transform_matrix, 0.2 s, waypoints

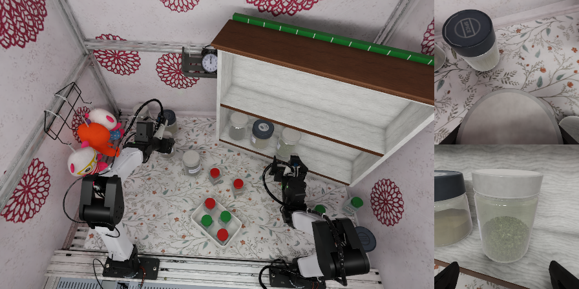R 405 -277 169, 99 -7 -9, -7 -100 2, 93. L 504 250 128, 68 -21 -70, -29 -96 0, 80. Camera -91 -3 982, 57 2 -82, 5 -100 1
right matrix: 0.094 -0.069 0.993 0.405 0.011 -0.997 -0.070 -0.277 0.995 0.017 -0.093 0.169; gripper: 0.093
left matrix: 0.671 -0.287 0.684 0.504 -0.198 -0.958 -0.208 0.250 0.715 0.004 -0.699 0.128; gripper: 0.080

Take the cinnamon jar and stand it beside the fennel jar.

right matrix: 0.102 -0.008 0.995 0.371 0.015 -1.000 -0.009 -0.266 0.995 0.016 -0.101 0.173
left matrix: 0.636 -0.356 0.685 0.491 -0.232 -0.935 -0.270 0.246 0.736 0.012 -0.677 0.186; gripper: 0.066
